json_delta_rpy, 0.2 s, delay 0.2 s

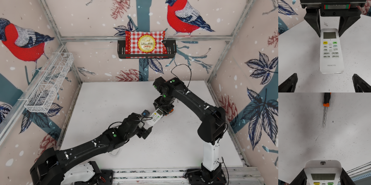R 324 -73 165, -1 13 -99, -73 -68 -8, 55. L 245 26 184, 63 -58 -51, -72 -68 -12, 93. Camera -123 66 884, 64 -1 -77, -1 -100 0

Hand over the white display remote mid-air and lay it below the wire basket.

{"right": {"position": {"x": 0.7, "y": -0.2, "z": 0.5}, "rotation": {"roll": 0.1, "pitch": -0.2, "yaw": 0.1}, "grip": 0.15}, "left": {"position": {"x": 0.3, "y": -0.3, "z": 1.4}, "rotation": {"roll": -0.1, "pitch": -0.1, "yaw": 0.0}}}
